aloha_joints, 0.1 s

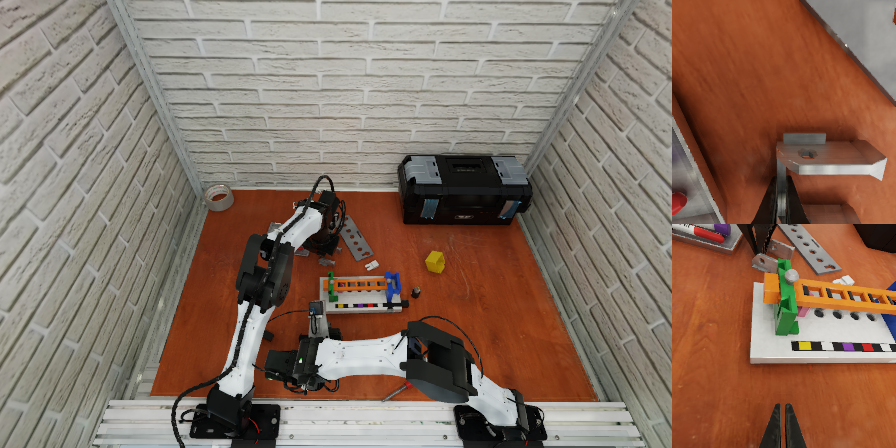R joints 81 132 99 -58 57 77, 208 97 59, 81 -15 -56, -3 -98 22, 3. L joints -22 137 114 -57 0 1, 467 118 15, 15 -5 -99, -38 -92 -1, 5. Camera -118 80 895, 62 0 -78, 0 -100 1
[-0.377, 2.399, 1.996, -0.999, -0.002, 0.012, 0.06, 1.410, 2.311, 1.722, -1.016, 0.989, 1.348, 0.03]

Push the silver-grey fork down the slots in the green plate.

[-0.378, 2.380, 2.037, -1.059, -0.002, 0.011, 0.00, 1.410, 2.311, 1.722, -1.016, 0.989, 1.348, 0.03]
